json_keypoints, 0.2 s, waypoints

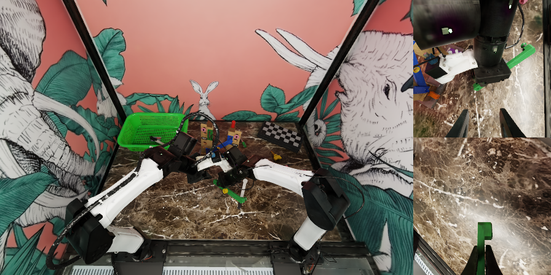R 260 -10 92, 7 50 -86, 41 -80 -43, 8. L 238 46 230, 17 -64 -75, -98 -17 -8, 36. Camera -122 54 879, 64 0 -77, 1 -100 1
{"right": {"points": [251.5, -69.3, 195.4, 254.7, 1.4, 97.5, 266.1, -20.8, 85.7]}, "left": {"points": [218.1, 122.3, 320.6, 210.6, 41.3, 228.0, 265.8, 50.8, 232.3]}}

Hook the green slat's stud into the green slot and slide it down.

{"right": {"points": [278.0, -42.5, 203.5, 261.6, 17.6, 100.4, 266.3, 0.3, 91.5]}, "left": {"points": [193.4, 113.7, 337.7, 192.8, 36.3, 241.9, 246.6, 37.4, 256.9]}}
